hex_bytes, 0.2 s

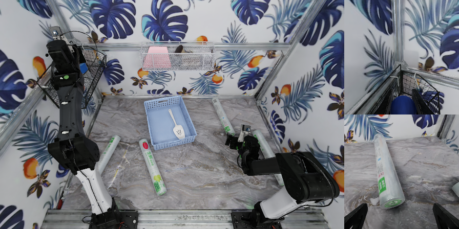R 369 746 453, 10 40 91, 99 4 -13, 94. L -442 331 641, -42 -4 91, 91 1 42, 28. Camera 808, 0 78 63, 100 0 0

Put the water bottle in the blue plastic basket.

8008008008008008000008DF84976A7828627F6FFF
